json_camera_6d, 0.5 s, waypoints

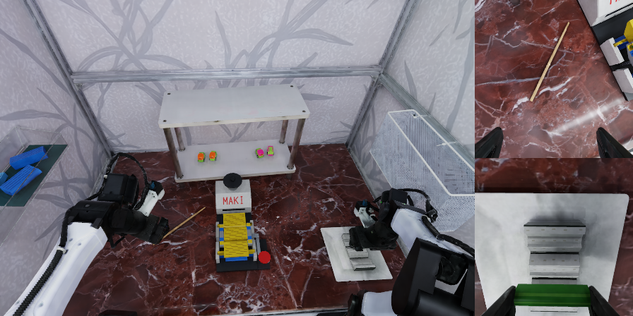R 405 281 792, -1 58 82, 100 -2 3, 63. L -245 194 711, 17 32 93, 93 26 -26, 87. Camera 828, 0 -70 -72
{"right": {"position": [0.405, 0.281, 0.792], "rotation": [-0.039, -0.817, 0.576, 0.999, -0.025, 0.032], "gripper": 0.063}, "left": {"position": [-0.245, 0.194, 0.711], "rotation": [0.326, -0.910, 0.255, 0.929, 0.260, -0.263], "gripper": 0.087}}

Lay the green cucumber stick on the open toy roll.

{"right": {"position": [0.409, 0.290, 0.807], "rotation": [-0.041, -0.840, 0.541, 0.999, -0.029, 0.030], "gripper": 0.052}, "left": {"position": [-0.245, 0.194, 0.711], "rotation": [0.327, -0.910, 0.256, 0.929, 0.260, -0.263], "gripper": 0.088}}
